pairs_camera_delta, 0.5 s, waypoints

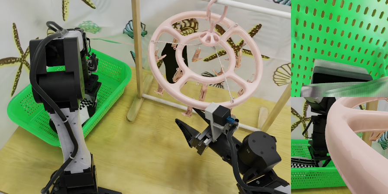R 105 45 684, -72 -61 34, 70 -61 37, 56. L -215 -3 941, -4 64 77, 96 24 -15, 74. Camera 780, 1 -63 -77

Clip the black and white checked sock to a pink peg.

R: position x=+0 y=-10 z=-7 rotation rx=+1.3 ry=-0.5 rz=+0.4 grip=+1 | L: position x=+0 y=+0 z=+0 grip=-1
